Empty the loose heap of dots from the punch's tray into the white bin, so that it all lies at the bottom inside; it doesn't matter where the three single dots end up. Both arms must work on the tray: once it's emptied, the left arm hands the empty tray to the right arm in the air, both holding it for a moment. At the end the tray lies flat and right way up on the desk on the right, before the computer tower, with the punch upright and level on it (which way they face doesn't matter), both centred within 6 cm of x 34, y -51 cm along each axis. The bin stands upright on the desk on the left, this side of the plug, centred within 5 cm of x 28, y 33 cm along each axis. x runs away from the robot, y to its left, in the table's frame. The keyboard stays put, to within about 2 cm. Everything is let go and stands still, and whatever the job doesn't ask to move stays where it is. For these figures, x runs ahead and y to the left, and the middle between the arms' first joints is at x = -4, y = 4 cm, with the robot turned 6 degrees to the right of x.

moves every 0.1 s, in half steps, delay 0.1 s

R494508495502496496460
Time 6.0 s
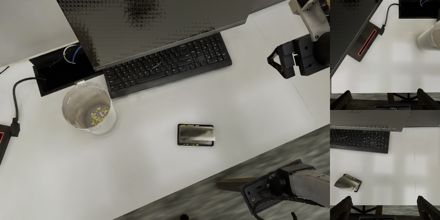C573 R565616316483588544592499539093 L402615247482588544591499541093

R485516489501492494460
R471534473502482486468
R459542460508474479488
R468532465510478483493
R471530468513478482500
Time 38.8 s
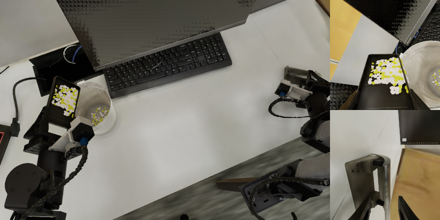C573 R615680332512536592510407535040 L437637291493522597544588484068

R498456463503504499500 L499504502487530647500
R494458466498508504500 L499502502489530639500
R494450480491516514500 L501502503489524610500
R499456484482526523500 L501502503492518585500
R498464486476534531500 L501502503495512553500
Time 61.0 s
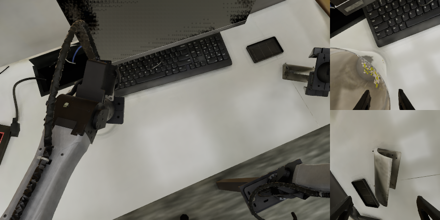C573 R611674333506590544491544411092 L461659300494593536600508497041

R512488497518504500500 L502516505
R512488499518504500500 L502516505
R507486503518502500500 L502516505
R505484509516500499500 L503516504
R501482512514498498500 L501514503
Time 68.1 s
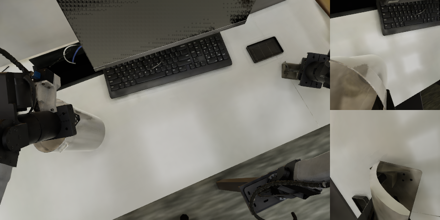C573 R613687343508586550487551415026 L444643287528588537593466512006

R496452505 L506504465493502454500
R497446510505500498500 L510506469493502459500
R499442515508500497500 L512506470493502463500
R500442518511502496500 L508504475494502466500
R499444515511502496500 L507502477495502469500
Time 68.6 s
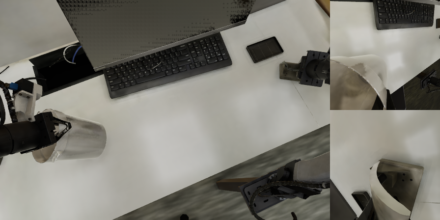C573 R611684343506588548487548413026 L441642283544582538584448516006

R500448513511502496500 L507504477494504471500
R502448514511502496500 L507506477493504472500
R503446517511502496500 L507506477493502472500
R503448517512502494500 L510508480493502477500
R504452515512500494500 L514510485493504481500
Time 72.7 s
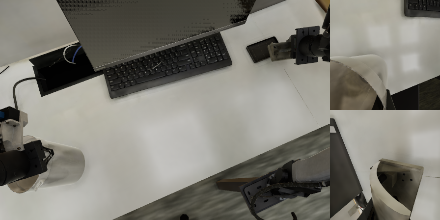C573 R596672358491585552516553417025 L430646266515593533594476525006

R455502525497476501500 L459504480502488541500
R457504526497478501500 L463504480502490538500
R457504526496478503500 L461502479503490539500
R462506519496482503500 L460502481504490538500
R470506517496484503500 L464504483505490536500
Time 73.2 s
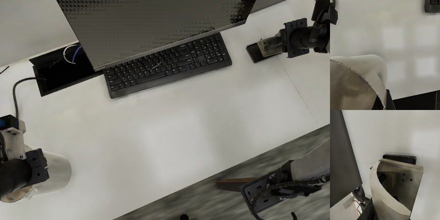C573 R589673362485585551526553419025 L426648262497595531596494528006

R475508510497488501500 L469504490506490529500
R480508506497492501500 L473506496507492523500
R484508506497494501500 L477506498507492519500
R487508505498494504500 L479504499507492517500
R488508506 L484502501508494515500
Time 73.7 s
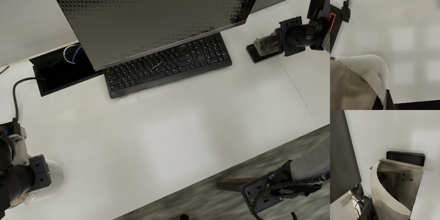C573 R587674363484585549529552420025 L423651260487595529595504530006

R488506506 L486502502509494513500
R490504506 L488500503508496511500
R490502506 L489496504508496511500
R490502506 L489492504508496511500
R493502505 L489492504506496510500
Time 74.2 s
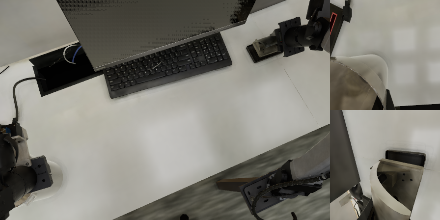C573 R587675363482586549530552420025 L423653260486594530595505530006

R493500505 L488492501507494508500
R493498505 L488492501507494508500
R496496505 L491492500505496507500
R496496503 L493494501504498506500
L496498503
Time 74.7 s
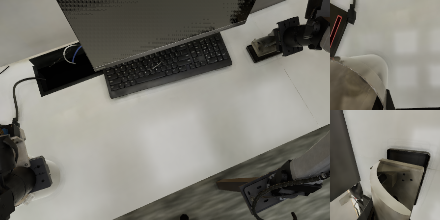C573 R586675364481585549530552420025 L422652260482593532595507532006

hold
hold
hold
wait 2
R501504498 L501512498
R503506499 L501524498
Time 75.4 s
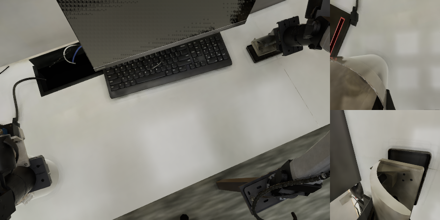C573 R586675364481585549530552420025 L421652260481593532594508532006

R503508499 L501522498
R503508499 L501518503
R503508499 L499512506
R504508500 L499514506
R504508500 L500512504
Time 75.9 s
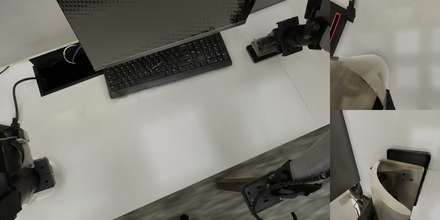C573 R586675364481585549530552420025 L421657259481593531594508532006

R505510498 L500510504
R505512498 L500508504
R506514496 L500510504
R507516495498500499500 L500510504
R507516495 L500506504
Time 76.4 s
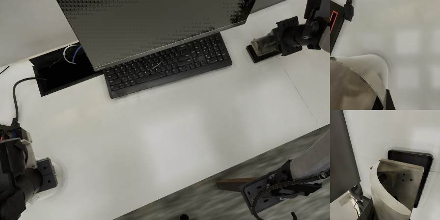C573 R586676365481585549531553421025 L421659260481593532594508532006

R506514492 L501504503
R506512492
R505510494
R505510494
R505510494
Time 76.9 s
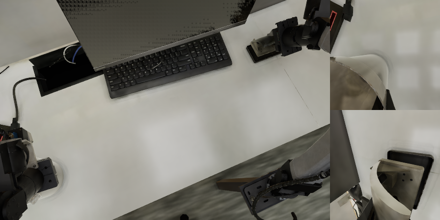C573 R586677365481585549531552421025 L421660260481593532594508532006

R504510491
R502508492
R500504496
hold
hold
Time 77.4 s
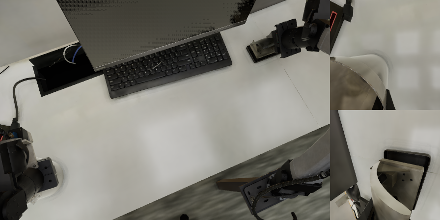C573 R586678364481586548531552420025 L421660260481593532594508532006

hold
R502498501 L500498500501500498535
L502498501501500498535
R504498502 L505478494500500500522
R504498502 L510460485
R504498502 L513442477
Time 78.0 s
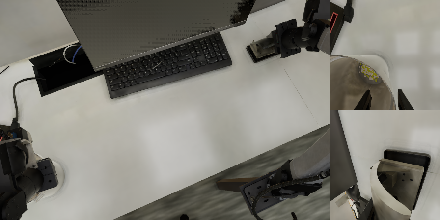C573 R586678364481586548531552420025 L422658260481592533595508531040

R506496501 L511436477
R506498501 L509446473
R505498503 L506470474492496498500
R504496502 L504480473490496497500
L502480477492496498500
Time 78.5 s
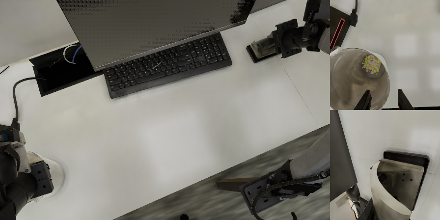C573 R586678364481586548531552420025 L424649258481592535595507531040

L503476479494498499500
R501496503 L503474484
L505476485
R501496503 L505478485
R501496503 L503478484
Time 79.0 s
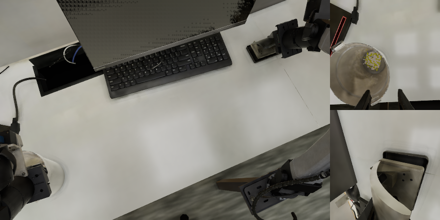C573 R587678364481586548531551420025 L425645256482592534595507531040

L501480485
L499486488
L498492490
L499494493
L499494493
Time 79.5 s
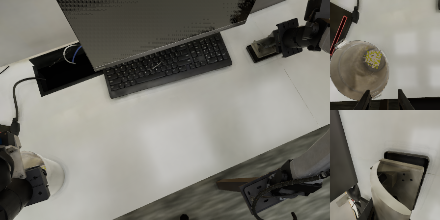C573 R587678364481586548531552420025 L425643255482592534595507531040

L498494495
L498496495
hold
hold
hold
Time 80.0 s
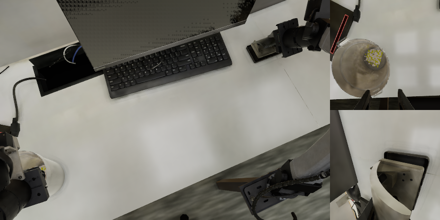C573 R587678364481586548531552420025 L425642254481593533594508532040

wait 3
R501504498
R500508496
R500510496
R500514496
R500518496
R499520493
R499524493
R498524490
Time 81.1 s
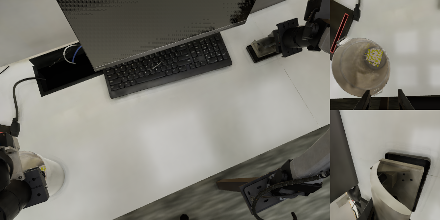C573 R587678364481585549531552421025 L425642254481593532594508532040

R498526490
R498528490
R498530490
R500532491
R498532490
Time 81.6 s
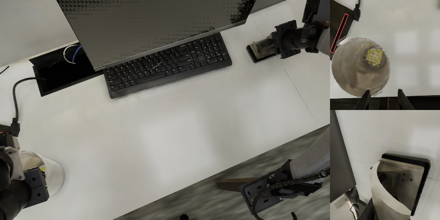C573 R587681364481585549531552421025 L425643254481593532594508532040

R500532491
R498526490
R498520490
R498516490
R499518488
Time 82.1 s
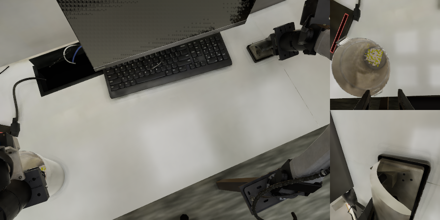C573 R587683365481585549531553421025 L425643254481593532594508532040

R499518488
R499516488
R499512488
R500508491
R501506494
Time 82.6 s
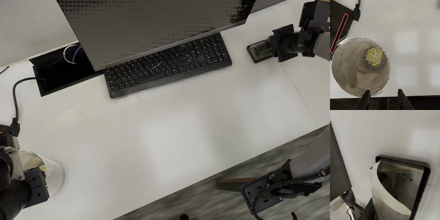C573 R587684364481585549531553421025 L425643254481593532594508532040

R501506494
R501506494
R501506494
R501506494
R501506494
R500500496498502499516
R502494496498502499516
R504482491498502499511
R509468491
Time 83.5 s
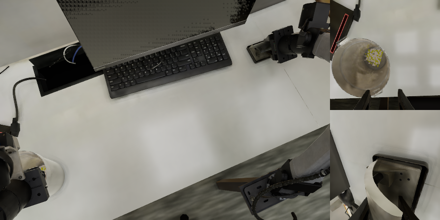C573 R587685363481585548531552421040 L425642254481593532594508532040

R515442474
R519414460
R520390454
R519382451
R508416464
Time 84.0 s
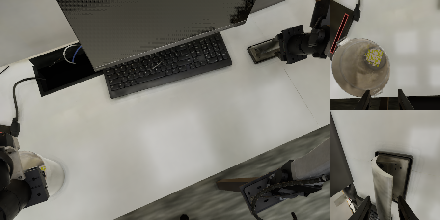C573 R591674356482586548529551419040 L425642254481593532594508532040

R501450480
R495472493
R495476502
R497472507504496500500
R498472508505496498500
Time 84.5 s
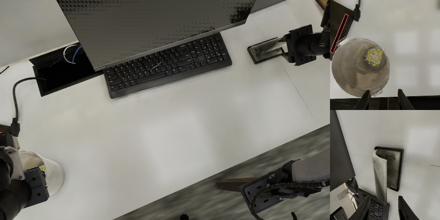C573 R591671353481587546530549418040 L425642254481593532594508532040

R499472511507498499500
R499474511507498499500
R499480506505500498500
R499484506
R500490504
